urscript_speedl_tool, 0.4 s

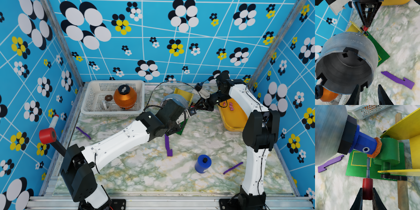R 222 737 579, -72 69 7, 30 23 93, 16. L 84 647 439, 33 70 64, 42 49 -76, 30. Camera 876, 2 78 62, 100 -2 0

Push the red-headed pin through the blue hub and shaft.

speedl(in_tool([0.001, -0.006, 0.005, 0.01, 0.00, 0.00]), a=5) # right
rq_move(255) # right
speedl(in_tool([0.000, 0.000, 0.000, 0.00, 0.00, 0.00]), a=5) # left
rq_move(171) # left
